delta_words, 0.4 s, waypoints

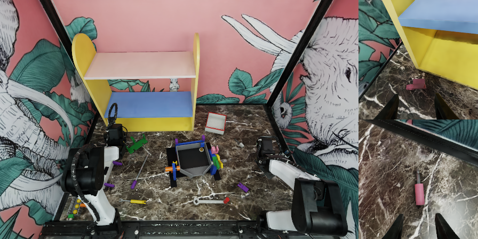R 442 828 380, 52 81 28, 43 3 -90, 40. L -365 795 558, -48 49 72, 87 21 44, 46. Camera 878, 0 77 64, 100 0 0

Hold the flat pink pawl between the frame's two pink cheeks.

R near 1 tipaway 0 open 1 L left 9 down 14 away 16 tipaway 1 tipleft 1 close 1
